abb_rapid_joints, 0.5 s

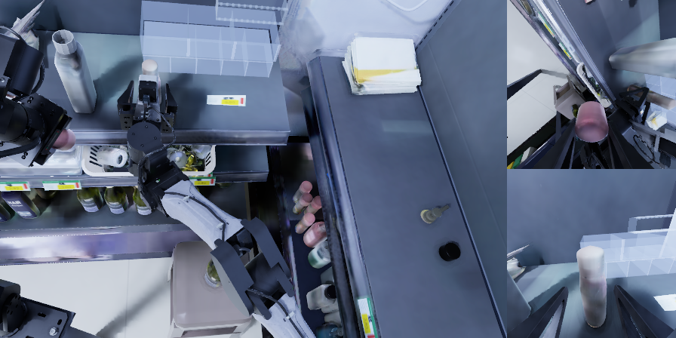R joints 56 160 129 36 37 0, 484 226 152, 95 31 5, 31 -95 -5, 67. L joints 1 71 71 -65 2 -77, 283 314 211, 41 -1 -91, 89 -22 40, 41. Camera 4 0 828, 48 -4 -88, 25 -95 18
T_ROB_R: MoveAbsJ [56.4,159.8,128.8,35.7,37.4,0.0], vmax, fine, tool0;
T_ROB_R: g_MoveTo 67.1;
T_ROB_L: MoveAbsJ [0.8,71.5,70.9,-64.9,1.9,-76.8], vmax, fine, tool0;
T_ROB_L: g_MoveTo 41.5;

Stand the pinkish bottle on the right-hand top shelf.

T_ROB_R: MoveAbsJ [55.6,160.7,129.0,32.9,35.0,-0.7], vmax, fine, tool0;
T_ROB_R: g_MoveTo 68.2;
T_ROB_L: g_MoveTo 0.0;
